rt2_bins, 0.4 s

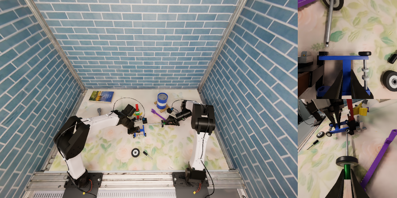R 348 -200 33, -19 85 -49, 96 6 -26, 15. L 286 4 38, -2 -51 -86, -98 -14 11, 16. Camera -53 -58 801, 64 -1 -77, -1 -100 1

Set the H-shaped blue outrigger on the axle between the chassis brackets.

0 128 128 128 128 128 128 223 128 129 127 128 130 129 220
